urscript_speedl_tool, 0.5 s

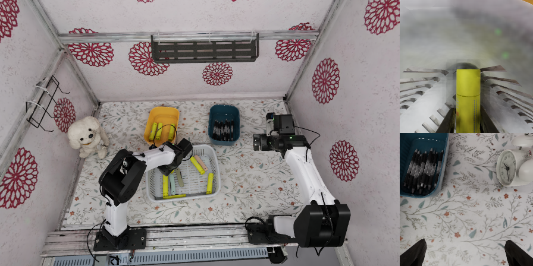R 289 756 464, -2 83 56, 100 -1 5, 91. L -162 934 426, -35 90 26, 62 2 78, 28. Camera 951, 1 83 55, 100 -1 0

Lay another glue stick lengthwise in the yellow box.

speedl(in_tool([0.000, 0.000, 0.000, 0.00, 0.00, 0.00]), a=5) # right
rq_move(0) # right
speedl(in_tool([0.002, -0.025, -0.064, 0.05, -0.01, 0.08]), a=5) # left
rq_move(221) # left
